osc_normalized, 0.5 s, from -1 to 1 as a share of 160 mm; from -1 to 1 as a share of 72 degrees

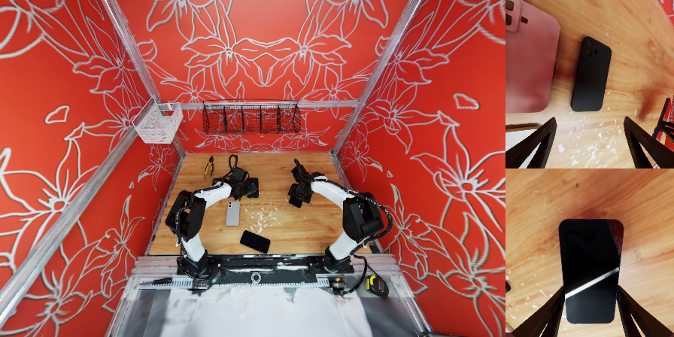R 324 -201 68, 23 -1 -97, -44 -90 -9, 71. L 365 82 71, 41 -36 -84, 18 -87 46, 92. Camera -142 51 867, 65 0 -76, -1 -100 -1

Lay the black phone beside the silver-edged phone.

[-0.053, 0.269, 0.143, 0.087, -0.255, 0.510, -0.26, -0.306, 0.067, 0.257, -0.523, 0.025, -0.088, -0.99]
